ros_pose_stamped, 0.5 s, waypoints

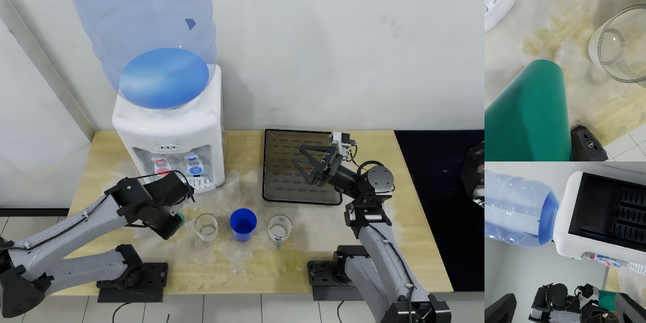R 229 -161 306, 51 85 13, 24 1 -97, 91. L 109 193 131, 13 -8 -99, -63 -78 -2, 9. Camera -180 2 916, 54 -2 -84, -1 -100 1
right_pose: {position: {x: 0.2294, y: -0.1615, z: 0.3058}, orientation: {x: -0.649, y: 0.111, z: -0.274, w: 0.701}}
right_gripper: {position: 0.0906}
left_pose: {position: {x: 0.1091, y: 0.1933, z: 0.1308}, orientation: {x: 0.941, y: -0.331, z: 0.073, w: 0.018}}
left_gripper: {position: 0.0085}

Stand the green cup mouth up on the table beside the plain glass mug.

right_pose: {position: {x: 0.2257, y: -0.1623, z: 0.3189}, orientation: {x: -0.641, y: 0.079, z: -0.301, w: 0.702}}
right_gripper: {position: 0.0920}
left_pose: {position: {x: 0.1036, y: 0.1989, z: 0.1298}, orientation: {x: 0.942, y: -0.329, z: 0.062, w: 0.013}}
left_gripper: {position: 0.0000}
